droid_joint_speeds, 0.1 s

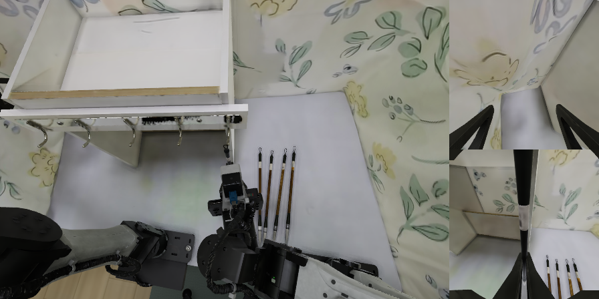R joints 82 75 29 20 64 23, 191 47 185, 94 27 -19, 28 -96 1, 6. L joints 65 92 96 -61 49 49, 272 510 314, 83 0 -55, 0 -100 0, 94. Camera 89 13 614, 31 12 -94, 15 -99 -7

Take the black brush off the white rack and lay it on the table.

[0.27, -0.27, 0.19, -1.22, 0.01, 0.17, 1.00, 0.00, 0.00, 0.00, 0.00, 0.00, 0.00, 0.00]
